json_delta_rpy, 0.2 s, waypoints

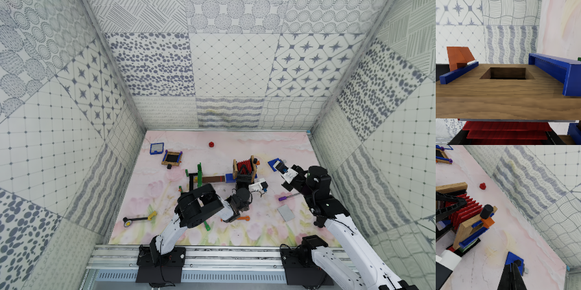R 306 -201 240, 82 43 -38, 57 -63 53, 0. L 355 -58 136, 99 -10 1, 1 -1 -100, 60. Camera -95 65 906, 62 1 -78, 1 -100 0

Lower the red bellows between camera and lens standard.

{"right": {"position": {"x": -0.1, "y": 0.1, "z": 0.1}}, "left": {"position": {"x": 1.1, "y": -0.1, "z": -3.7}, "rotation": {"roll": 0.9, "pitch": 0.6, "yaw": 0.0}, "grip": 0.68}}
